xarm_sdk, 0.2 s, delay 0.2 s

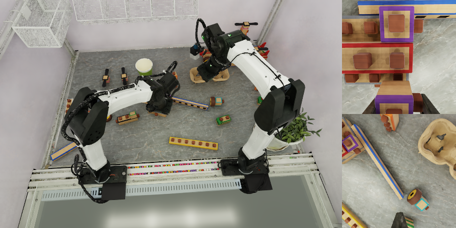R 345 -151 205, 22 19 -96, 61 -79 -2, 0. L 274 37 75, 21 -9 -97, -34 -94 1, 42. Camera -163 7 844, 47 -1 -88, -6 -100 -2
right.set_servo_cartesian([345.4, -151.0, 204.7, -178.9, -16.9, 37.2])
right.set_gripper_position(0)
left.set_servo_cartesian([273.7, 37.0, 74.6, 179.5, -13.3, -19.9])
left.set_gripper_position(390)

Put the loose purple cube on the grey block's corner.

right.set_servo_cartesian([345.4, -150.9, 204.8, -178.9, -17.0, 37.2])
left.set_servo_cartesian([275.8, 37.8, 69.7, 180.6, -13.4, -20.0])
left.set_gripper_position(0)
